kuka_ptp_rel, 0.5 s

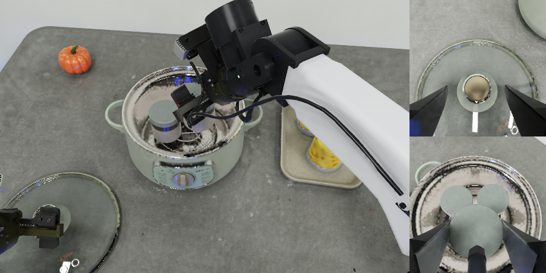R joints 37 128 126 -48 -7 -9, 468 56 185, 43 47 -77, 73 -68 -1, 61. L joints 1 52 28 -24 0 0, 265 307 93, 63 2 -78, 3 -100 0, 70. Camera 73 6 605, 60 6 -80, 9 -100 0

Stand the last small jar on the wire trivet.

R: PTP_REL {A1 -0.13, A2 -0.93, A3 -12.14, A4 11.24, A5 -0.08, A6 -0.04}
R: GRIP(20.0)
L: PTP_REL {A1 -0.20, A2 5.60, A3 -5.57, A4 11.29, A5 -0.14, A6 -0.11}
L: GRIP(71.4)
